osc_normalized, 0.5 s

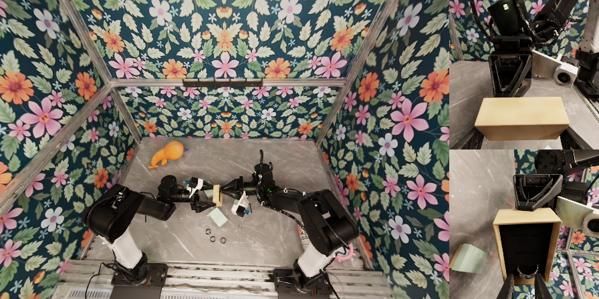R 288 -9 158, 2 98 -20, 3 20 98, 19. L 263 34 154, 4 -100 -5, -100 -4 2, 76. Camera -103 -46 853, 67 5 -74, 4 -100 -3

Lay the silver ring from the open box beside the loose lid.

[-0.004, 0.019, -0.006, 0.000, 0.000, 0.000, 0.58, 0.001, 0.002, 0.002, 0.000, 0.000, 0.000, -0.60]
